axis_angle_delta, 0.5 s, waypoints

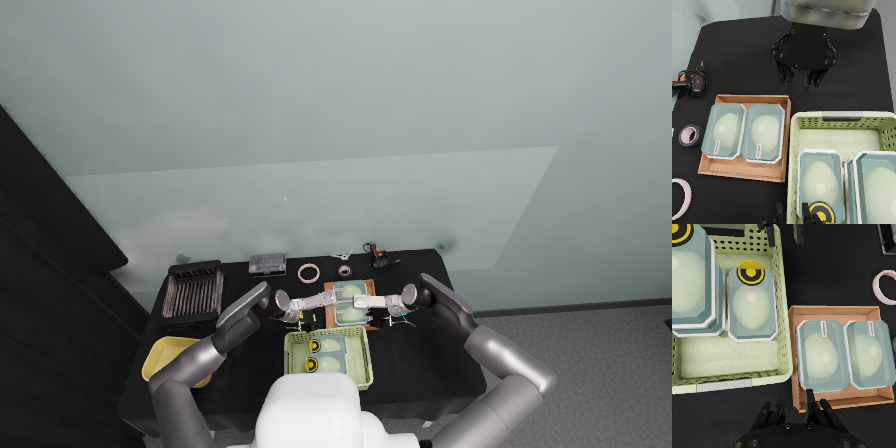R 451 -147 183, 18 53 -83, 98 -6 17, 20. L 453 27 202, 23 -50 -83, -97 -16 -18, 19. Camera -86 -53 1283, 67 0 -75, -4 -100 -3

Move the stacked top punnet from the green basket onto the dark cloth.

right position: -12.8 5.0 1.7; rotation: 0.01 0.75 0.67 1.8; gripper: 2.0
left position: -14.0 6.5 -0.2; rotation: -0.08 0.97 -0.21 1.3; gripper: 2.0
